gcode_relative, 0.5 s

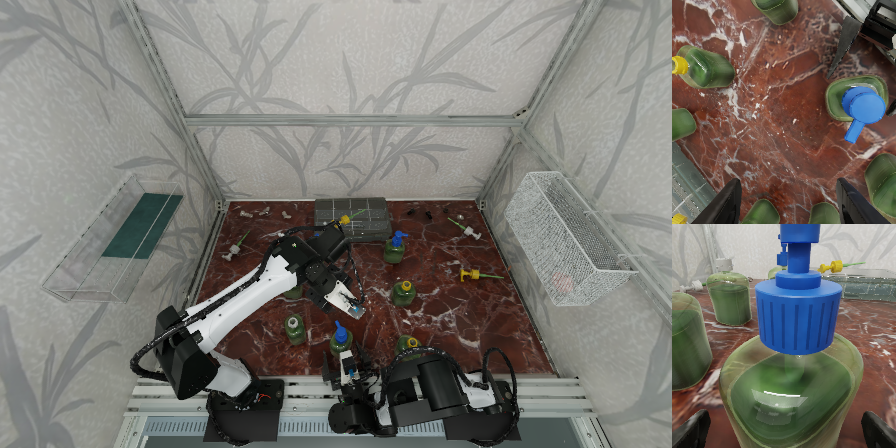R 111 50 37, 96 27 -8, 27 -96 0, 92. L 192 53 207, 2 -38 -92, -72 63 -28, 58. Camera -115 56 886, 64 1 -77, 1 -100 -1

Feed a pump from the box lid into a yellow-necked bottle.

T1 G91 G1 X-28.4 Y-10.1 Z6.5 A0.4 B0.5 C5.9 S92.2
T2 G91 G1 X67.6 Y0.0 Z8.0 A-5.0 B3.7 C11.7 S57.7
